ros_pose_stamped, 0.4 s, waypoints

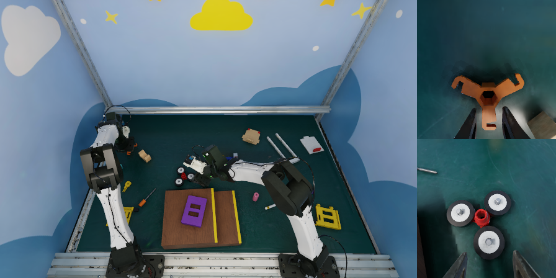R 352 108 39, 24 66 -72, 94 -34 -1, 54. L 504 449 25, 25 3 -97, 11 -99 0, 28. Camera -126 36 892, 63 1 -78, 0 -100 -1
right_pose: {position: {x: 0.3518, y: 0.1078, z: 0.0387}, orientation: {x: -0.760, y: -0.530, z: -0.306, w: 0.218}}
right_gripper: {position: 0.0536}
left_pose: {position: {x: 0.5045, y: 0.4488, z: 0.0245}, orientation: {x: -0.990, y: -0.053, z: -0.128, w: 0.008}}
left_gripper: {position: 0.0275}

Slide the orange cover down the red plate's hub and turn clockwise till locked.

right_pose: {position: {x: 0.3519, y: 0.1080, z: 0.0385}, orientation: {x: -0.760, y: -0.530, z: -0.306, w: 0.218}}
right_gripper: {position: 0.0550}
left_pose: {position: {x: 0.5039, y: 0.4487, z: 0.0255}, orientation: {x: -0.990, y: -0.048, z: -0.132, w: 0.007}}
left_gripper: {position: 0.0200}
